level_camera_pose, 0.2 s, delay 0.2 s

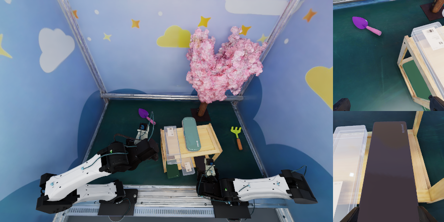R 236 836 263, -12 55 82, 99 4 12, 69. L -89 597 301, 13 68 73, 98 1 -19, 91. Camera 899, 2 77 64, 100 -2 0
R559709316488555582599504512069 L478649325513568573598501481091

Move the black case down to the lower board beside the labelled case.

R561712315489557581599500513054 L478649325513567573598501481092
